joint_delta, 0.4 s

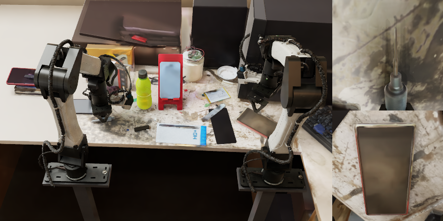R joints 1 84 63 -68 0 -51, 246 -304 113, 1 0 -100, 79 -62 1, 93. L joints -11 93 47 -45 0 64, 242 261 17, 0 0 -100, -97 -24 0, 15. Camera -661 4 1019, 69 2 -73, 3 -100 0

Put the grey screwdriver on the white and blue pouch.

R500500500500500500501 L485469541425500486485
